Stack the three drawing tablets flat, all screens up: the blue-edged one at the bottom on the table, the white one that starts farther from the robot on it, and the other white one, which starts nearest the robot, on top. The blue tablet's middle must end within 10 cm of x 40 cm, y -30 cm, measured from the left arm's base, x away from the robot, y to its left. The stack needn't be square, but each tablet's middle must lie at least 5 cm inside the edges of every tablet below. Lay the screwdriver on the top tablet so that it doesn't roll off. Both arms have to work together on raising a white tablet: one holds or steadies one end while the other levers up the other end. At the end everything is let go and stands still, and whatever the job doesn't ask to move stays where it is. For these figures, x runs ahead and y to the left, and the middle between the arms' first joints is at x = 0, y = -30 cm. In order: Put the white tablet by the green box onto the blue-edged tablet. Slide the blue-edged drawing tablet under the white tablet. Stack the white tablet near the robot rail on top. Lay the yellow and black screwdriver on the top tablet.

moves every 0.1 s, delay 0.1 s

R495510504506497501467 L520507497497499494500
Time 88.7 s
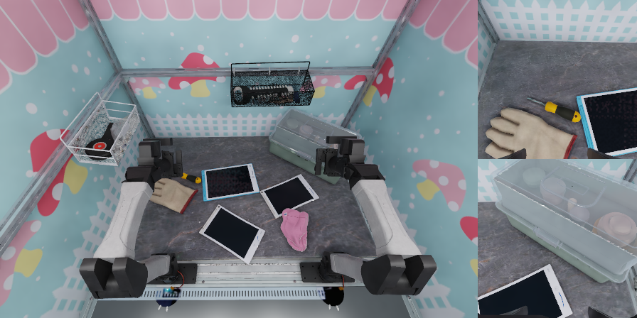C552 R586665366503567574600499497074 L430666366500567575600498501074

R489519507511493503467 L540515495493499488500
R492544513513489504460 L565524492489500484500
R497563519512487504478 L578533490484500482500
R506575528511487502476 L581542489479499483500
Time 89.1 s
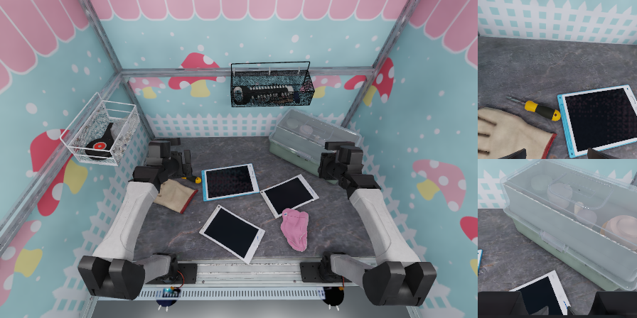C552 R584672367497559581600502502019 L445667365511567573599488496074

R512575533512487501485 L580546488476498485500
R515573537510487501495 L577545487475497487500
R517572535508488501500 L577540486476496489500
R515563526503491501500 L577539485475495491500
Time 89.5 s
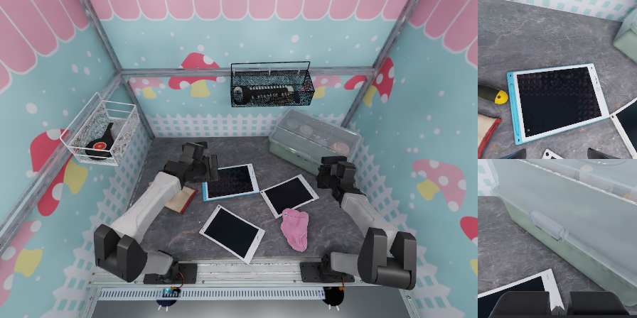C552 R589697374489556582599505510000 L472678362525577558596472495074

R512555517500494501500 L577540483474495493500
R506534508500495500500 L575543481473495496500
R502520502500496500500 L573544479472495498500
R500511498 L572546476472496501500
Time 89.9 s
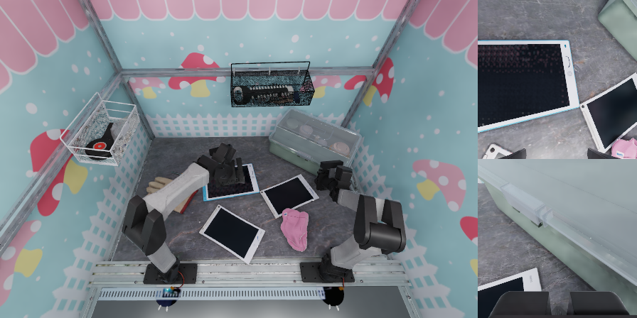C552 R594711381485555582599507514000 L499687360531584543594465501074

R499512495 L571546474471496503500
R499514493497499500500 L568546474472496505500
R500515492496499500500 L565547474473496506500
R499516491496499501500 L551544478479497506500
